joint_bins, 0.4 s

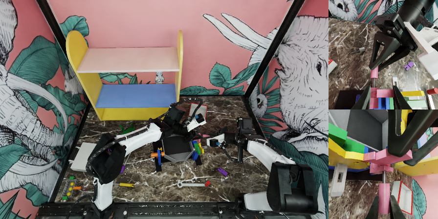R joints -4 80 43 -15 -52 -101, 324 -193 138, 42 75 -51, 71 9 70, 14. L joints -45 110 84 -13 32 19, 307 -132 179, 7 -85 -53, -99 -14 9, 31. Camera -112 36 878, 64 0 -77, -1 -100 0

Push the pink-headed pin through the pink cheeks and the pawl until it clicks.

138 125 123 138 129 139 0 128 128 128 128 128 128 83
